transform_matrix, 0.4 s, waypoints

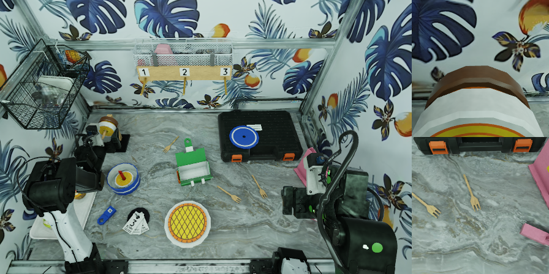R 135 -311 329, 65 0 -76, 0 -100 0, 94. L 501 358 154, 100 -2 0, -2 -100 0, 88. Camera -127 -58 898, 63 0 -78, -1 -100 0
right matrix: 0.759 -0.001 0.651 0.135 -0.004 -1.000 0.003 -0.311 0.651 -0.005 -0.759 0.329; gripper: 0.094
left matrix: -0.005 -0.016 1.000 0.501 -0.004 -1.000 -0.016 0.358 1.000 -0.005 0.005 0.154; gripper: 0.088

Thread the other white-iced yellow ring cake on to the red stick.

right matrix: 0.759 -0.002 0.651 0.135 -0.006 -1.000 0.003 -0.311 0.651 -0.006 -0.759 0.329
left matrix: -0.006 -0.016 1.000 0.501 -0.005 -1.000 -0.016 0.358 1.000 -0.005 0.006 0.154; gripper: 0.078
